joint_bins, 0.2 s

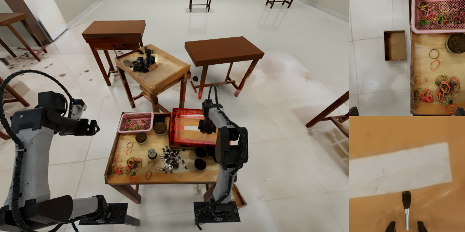R joints 1 114 91 -61 2 17, 403 -269 79, 10 -4 -99, -28 -96 1, 22. L joints 13 78 98 -83 6 12, 282 317 304, 47 -1 -88, 0 -100 1, 93. Camera -81 -69 816, 65 -1 -76, -1 -100 0

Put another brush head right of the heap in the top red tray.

128 128 129 128 128 128 59 128 128 128 128 128 128 255
